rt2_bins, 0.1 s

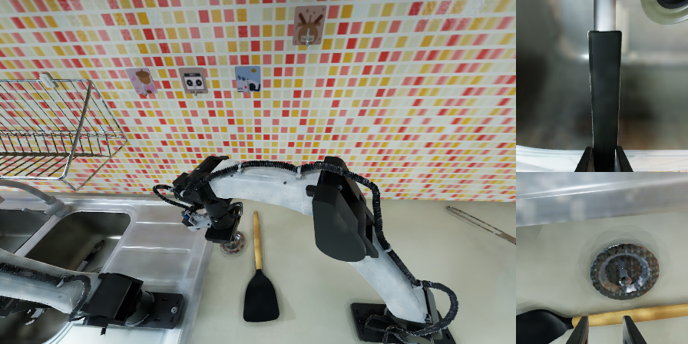R 164 105 78, -2 -4 -100, 99 -11 -1, 27. L 4 571 8, 5 -47 -88, 100 7 2, 17. Camera -80 -4 565, 73 6 -68, 5 -100 -3

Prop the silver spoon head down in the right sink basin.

0 128 128 128 128 128 128 179 128 128 128 128 128 128 255
